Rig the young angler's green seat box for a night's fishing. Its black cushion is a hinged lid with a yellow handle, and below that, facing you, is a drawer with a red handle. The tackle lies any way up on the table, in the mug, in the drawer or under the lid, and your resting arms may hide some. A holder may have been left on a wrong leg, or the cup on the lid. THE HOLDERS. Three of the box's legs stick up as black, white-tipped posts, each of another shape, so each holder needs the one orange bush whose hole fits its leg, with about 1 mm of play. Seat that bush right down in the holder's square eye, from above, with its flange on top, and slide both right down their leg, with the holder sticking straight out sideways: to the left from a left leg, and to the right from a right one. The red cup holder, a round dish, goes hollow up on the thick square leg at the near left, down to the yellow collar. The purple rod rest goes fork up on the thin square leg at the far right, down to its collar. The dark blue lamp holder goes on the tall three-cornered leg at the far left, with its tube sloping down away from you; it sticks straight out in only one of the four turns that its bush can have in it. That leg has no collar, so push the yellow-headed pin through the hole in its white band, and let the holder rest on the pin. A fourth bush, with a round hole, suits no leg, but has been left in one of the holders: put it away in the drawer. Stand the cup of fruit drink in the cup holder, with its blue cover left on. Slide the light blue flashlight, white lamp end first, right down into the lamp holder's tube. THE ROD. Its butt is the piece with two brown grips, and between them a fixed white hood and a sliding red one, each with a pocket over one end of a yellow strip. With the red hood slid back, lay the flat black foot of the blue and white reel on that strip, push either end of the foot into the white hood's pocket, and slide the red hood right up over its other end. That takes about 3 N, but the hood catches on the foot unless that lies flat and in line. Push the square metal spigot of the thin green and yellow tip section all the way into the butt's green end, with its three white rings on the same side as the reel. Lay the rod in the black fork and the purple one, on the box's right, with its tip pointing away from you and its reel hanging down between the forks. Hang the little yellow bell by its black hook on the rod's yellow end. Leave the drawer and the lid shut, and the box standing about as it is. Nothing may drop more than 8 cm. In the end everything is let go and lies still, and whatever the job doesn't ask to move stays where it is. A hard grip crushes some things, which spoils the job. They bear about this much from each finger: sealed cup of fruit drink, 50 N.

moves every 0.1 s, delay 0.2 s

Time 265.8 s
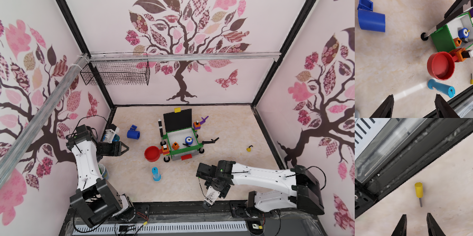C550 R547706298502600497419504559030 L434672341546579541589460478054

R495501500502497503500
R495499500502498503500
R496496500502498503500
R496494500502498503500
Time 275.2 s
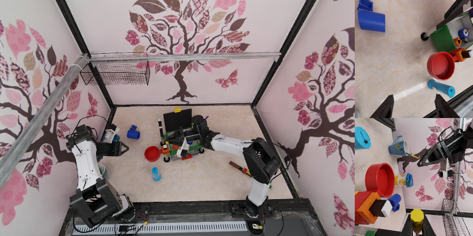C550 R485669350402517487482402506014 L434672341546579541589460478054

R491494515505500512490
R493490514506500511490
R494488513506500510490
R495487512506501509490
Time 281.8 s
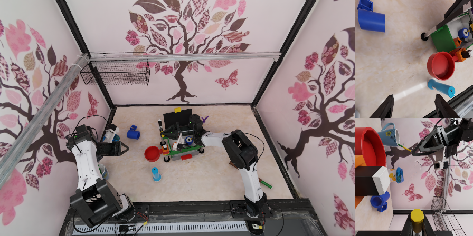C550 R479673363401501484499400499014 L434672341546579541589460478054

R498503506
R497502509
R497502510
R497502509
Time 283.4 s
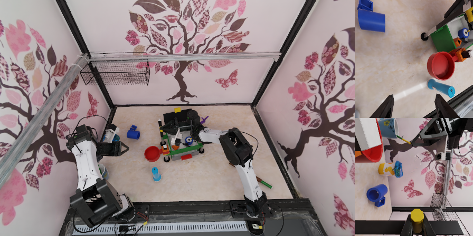C550 R476673371401501485499400498014 L434672341546579541589460478054

R500499502
R500499501
hold
hold
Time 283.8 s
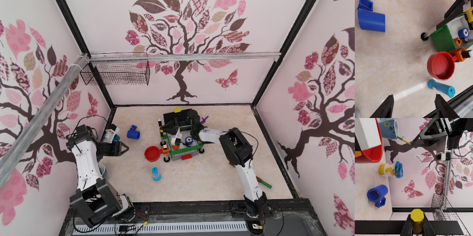C550 R476673371401501484499400498014 L434672341546579541589460478054

hold
hold
hold
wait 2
R500500500500500500490
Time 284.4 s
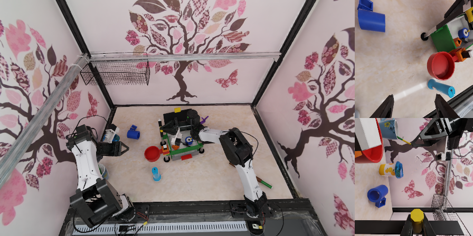C550 R476673371401502484499400498014 L434672341546579541589460478054

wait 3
R500500500500500500530
R500500500500500500530
R500499500500500500523
hold
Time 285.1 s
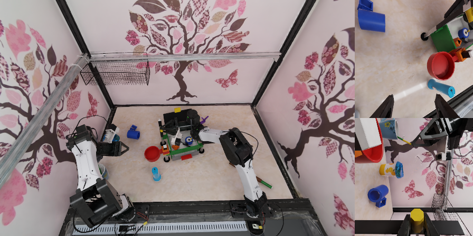C550 R476673371401502484498400499031 L434672341546579541589460478054

hold
R500498499
R500498499
R500499499
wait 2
R513496499502499501500
R525493499
R531489499
R531481497501499499500
R519463494499501501500
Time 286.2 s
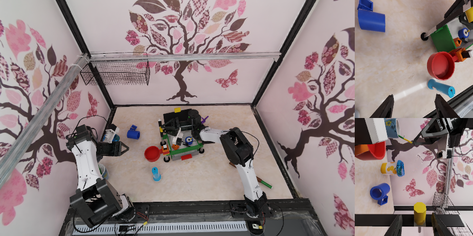C550 R480675373401503486497400500042 L434672341546579541589460478054

R509453491495504501500
R503462486489507503460
R501475485483511505460
R503490486479514506479
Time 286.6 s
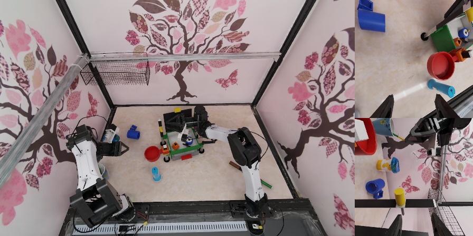C550 R486664374401501488499400499031 L434672341546579541589460478054

R505494488478517507500
R512493488479519508500
R517489487481520510500
R520491484481520511500
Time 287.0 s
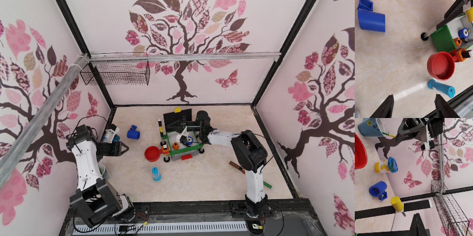C550 R487664370400498501502402519000 L434672341546579541589460478054

R521496481481520511500
R522501480481521510500
R522503481481521511500
R522503482482521511500
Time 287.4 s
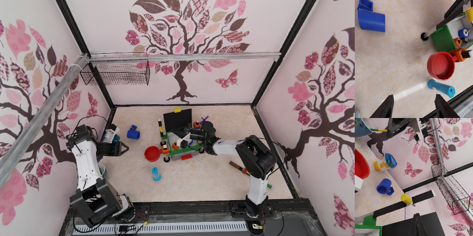C550 R492667364402496521512408538000 L434672341546579541589460478054

R522505483482522511500
R523506483482522511500
R523506483482522511500
R524507484481523511500
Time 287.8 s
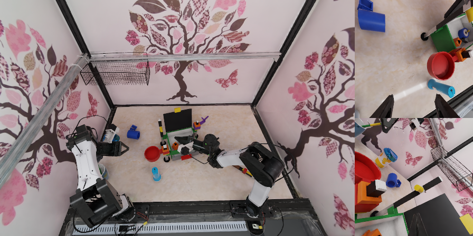C550 R498673357408498540524418552000 L434672341546579541589460478054

R525509485481523511500
R526513485480523510500
R528517485480524509500
R529518485479524509500
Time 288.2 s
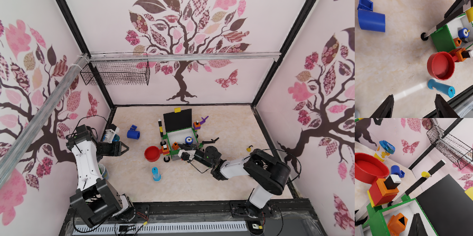C550 R502679351417503556538430561000 L434672341546579541589460478054

R529519484479524508500
R530520484479524508500
R531522484479524508500
R531524484480524507500
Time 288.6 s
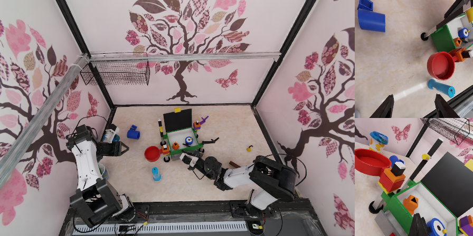C550 R507684345428510568552443564000 L434672341546579541589460478054

R531525485480524506500
R526520487482523507500
R521515489483521508500
R518514490484520508500
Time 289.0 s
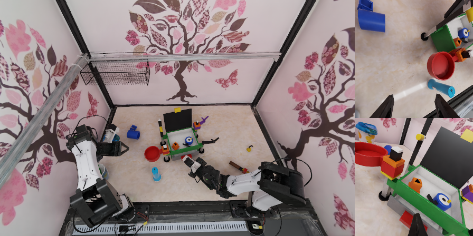C550 R513689338442521579569461561000 L434672341546579541589460478054

R516512491486518508500
R514513492487517507500
R514515492487516505500
R511515494488515503500
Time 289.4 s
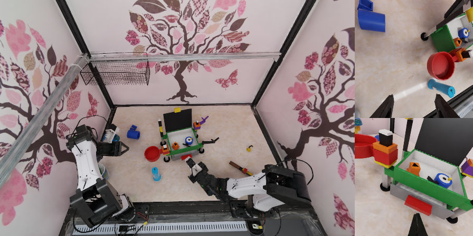C550 R516694335454531583580473555000 L434672341546579541589460478054

R510515495488515502500
R509514497489514501500
R508514498488514501500
R507514500487514501500
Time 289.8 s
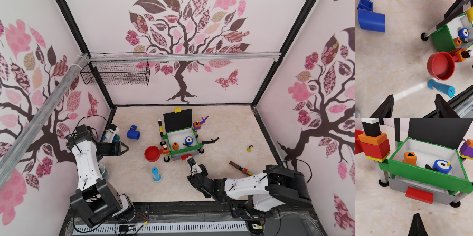C550 R517697333463540584587484547000 L434672341546579541589460478054

R506513501486514502500
R507513503486515502500
R509514503485515501500
R509515506489512500500
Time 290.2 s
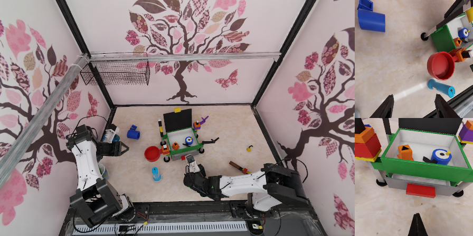C550 R516699333471549582592492538000 L434672341546579541589460478054

R508515506493508500500
R507516506496504499500
R504513506497502500500
R501510507
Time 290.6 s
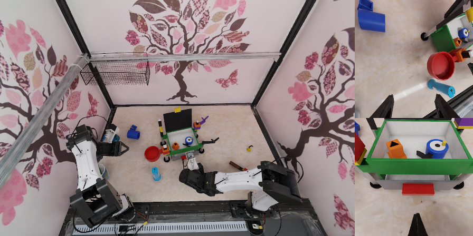C550 R517702336478556580596497528000 L434672341546579541589460478054

R499508507
R498508506
R499505504
R499503502
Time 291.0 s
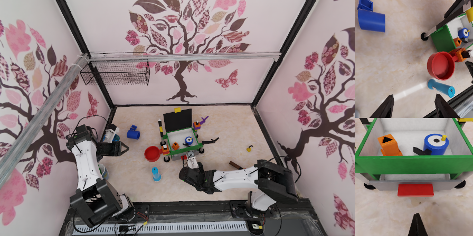C550 R517704338480558579596498526000 L434672341546579541589460478054

R500502501
R500502501
R501502501
R501502501
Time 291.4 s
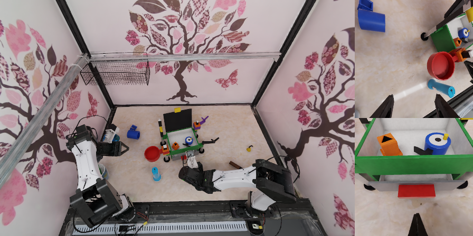C550 R517705338479558578596499527000 L434672341546579541589460478054

R501502501
R502502501
R502502501
R502502500
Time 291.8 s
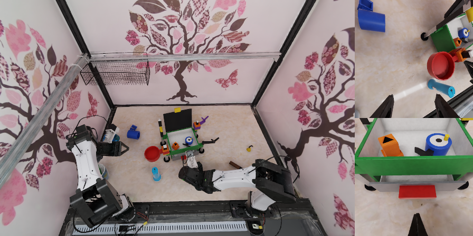C550 R516705338479558579596499527000 L434672341546579541589460478054

R502502499
R502502499
R502502499
R502502499
R502502499
R501501500
R501501500
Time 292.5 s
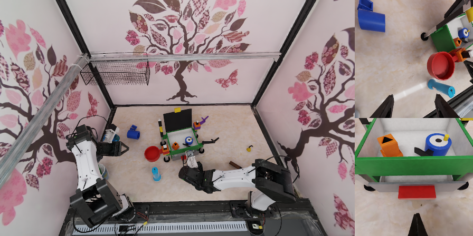C550 R517705339479558579596499527000 L434672341546579541589460478054

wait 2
R499508507500501500500
R499515513
R499516513
R495509514
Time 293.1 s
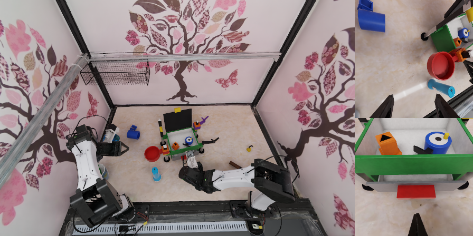C550 R517707339480558579597498526000 L434672341546579541589460478054

R490500514500499504500
R488497515501499504500
R487495513501499504500
R486493511501499504500
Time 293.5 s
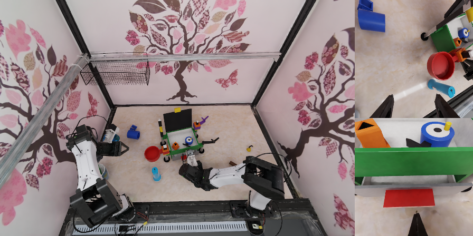C550 R518712344483559579597496524000 L434672341546579541589460478054

R486491511501499504500
R487491510501499504500
R487490512501499504500
R487490513501499505500
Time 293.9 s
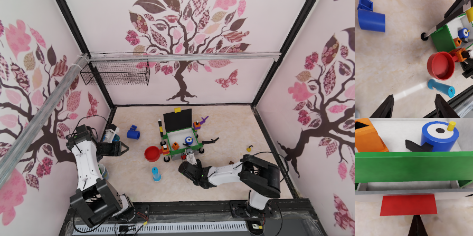C550 R517713346483560578597496524000 L434672341546579541589460478054

R487490512501499505500
R488490509501499505500
R489490507502499504500
R489489506502500504500
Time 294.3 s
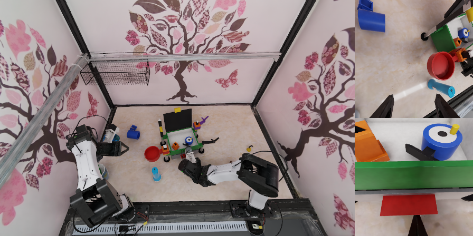C550 R517713348482560578597496525000 L434672341546579541589460478054

R490489505502500504500
R490488505502500504500
R491488505502500504500
R491489505502500505500
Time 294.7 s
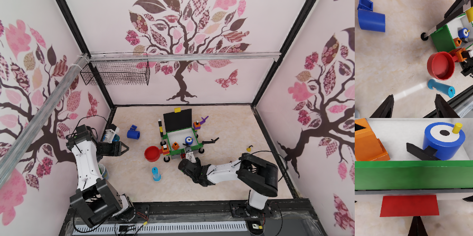C550 R517713348482560578597496525000 L434672341546579541589460478054

R491489505502500505500
R491488505502500505500
R492489505503501504500
R493489505503501504500
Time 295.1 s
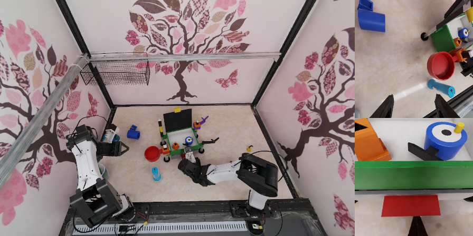C550 R516713348482561577597496526000 L434672341546579541589460478054

R494489506503501504500
R494489505503501504500
R498485496503501504500 L512493504501503503487
R503481485503501503500 L524486509502506505487
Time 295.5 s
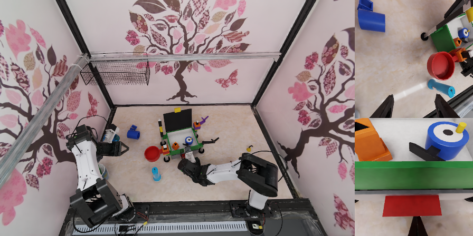C550 R516713348482561577596496526000 L434672341546579541589460478054

R504480483503501503500 L524484510502506506493
R515475480503502502500 L525481512502505508500
R529484477500502497500 L527484513501505509500
R538498474497501492500 L528487512500505509500
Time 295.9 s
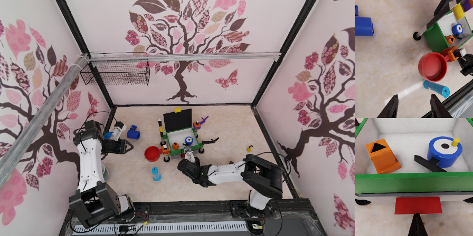C550 R514706347478556580597502526000 L441670342547580537587462470042

R552510479494500488500 L524490511499504508500
R562519485493500485500 L519493511498501508500
R567521490492499484500 L519495512497502508500
R554523490491498484500 L514497510497501507500
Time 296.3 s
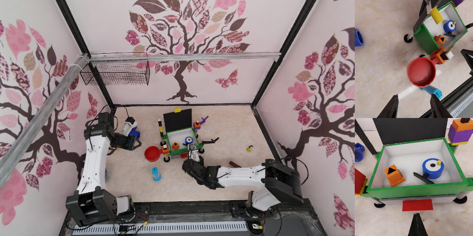C550 R518695344474551582597509525000 L452666345545583532586468461042

R550523487491496485500 L515495509498501507500
R551524485490495485500 L519493507497502508500
R551528484490496485500 L519493505498503508500
R549525484490496485500 L523491508498504509500
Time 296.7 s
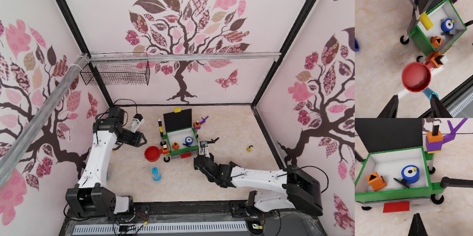C550 R531690346477550584597508522000 L459664347542586528586473456042

R547527483489494485500 L526491509498504511500
R540532483488494485500 L521493509499503509500
R542531482488494486500 L523494509499504510500
R543531481487493486500 L523495509499504511500
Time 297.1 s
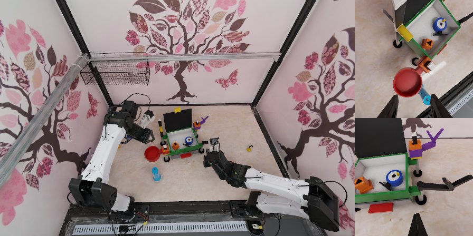C550 R543685348479549585598507520000 L470660349538589523583478448042

R537534481487494486500 L518496509500503509500
R533534480487494487500 L522505509500504509500
R528537480486493487500 L523511509500505510500
R531537481486493488500 L527512514501506511500
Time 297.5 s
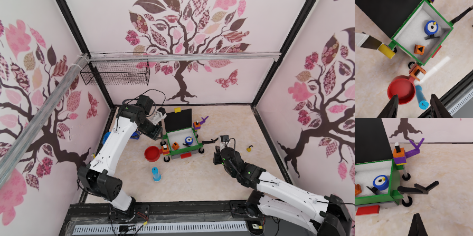C550 R553680349480548586598506519000 L479659352533592520579484441042

R528531482487493490500 L528521513501506510500
R522529482487492491500 L521529513501504509500
R518527483487492491500 L519534513502503508500
R512527483487492492500 L515531513502502507500
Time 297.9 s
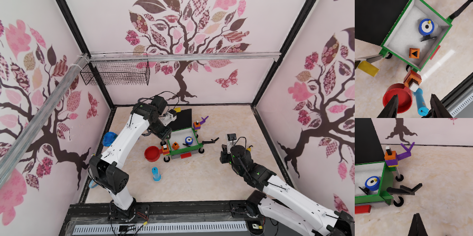C550 R562677350482547586598504519000 L488664353527595516574490434042

R513524484488492493500 L516534516503502507500
R516522484488493494500 L517535519504502507500
R515523484488493495500 L515532517504502506500
R514522484488493496500 L512532517504501504500
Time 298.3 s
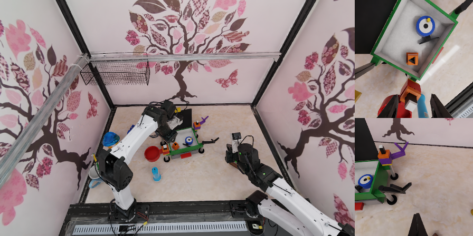C550 R569676350483549585598501520000 L493673355522597514571494430042

R514523484487492496500 L508531516505500502500
R516522484487492496500 L505522514504499501500
R515520484488491497500 L504514511504499501500
R512524485486490498500 L504506510504499501500
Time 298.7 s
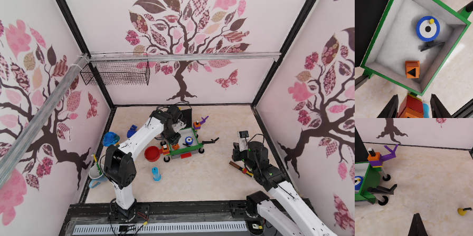C550 R577673350486549586599499517000 L497682357519597514570497428042

R510528486484489499500 L502505507503499501500
R508527486484489501500 L501505505
R507524485485489502500 L500506504
R505522485486489503500 L500505503
